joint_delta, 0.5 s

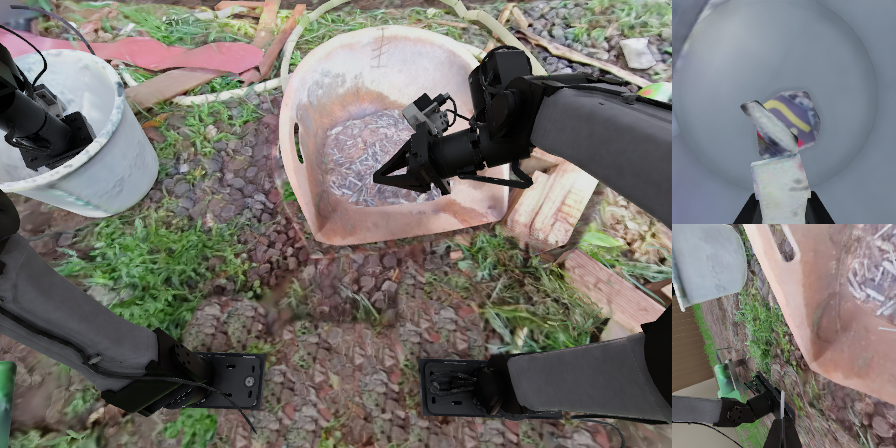R joints 6 96 65 -49 -56 12, 299 -55 175, 0 84 -55, -3 -55 -84, 1. L joints 33 119 95 -56 0 1, 361 474 98, 12 10 -99, 54 -84 -2, 27. Camera 55 4 598, 36 2 -93, 3 -100 -1

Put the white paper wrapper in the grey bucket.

R507484495501478501499 L499550490562508486473
